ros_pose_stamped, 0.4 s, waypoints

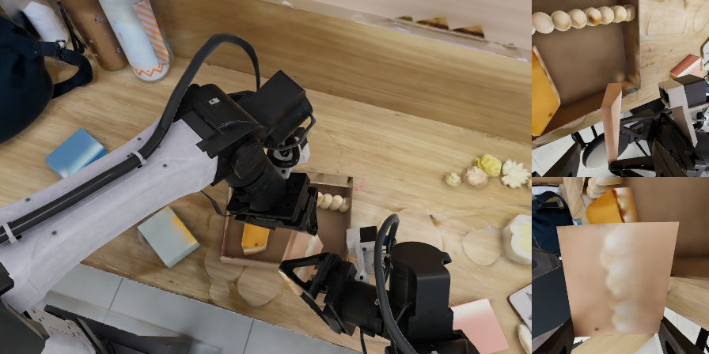R 200 -25 103, 13 85 -51, -23 -48 -85, 72. L 266 5 149, -11 -49 -87, 2 -87 49, 61. Camera 110 -4 704, 36 11 -93, 29 -96 0
right_pose: {position: {x: 0.2004, y: -0.0252, z: 0.1033}, orientation: {x: -0.859, y: 0.132, z: -0.002, w: 0.495}}
right_gripper: {position: 0.0721}
left_pose: {position: {x: 0.2656, y: 0.0049, z: 0.1490}, orientation: {x: 0.966, y: -0.007, z: -0.056, w: 0.253}}
left_gripper: {position: 0.0611}

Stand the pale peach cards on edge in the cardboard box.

right_pose: {position: {x: 0.1992, y: -0.0242, z: 0.1072}, orientation: {x: -0.857, y: 0.124, z: -0.011, w: 0.500}}
right_gripper: {position: 0.0309}
left_pose: {position: {x: 0.2629, y: 0.0060, z: 0.1446}, orientation: {x: 0.965, y: -0.007, z: -0.064, w: 0.254}}
left_gripper: {position: 0.0615}
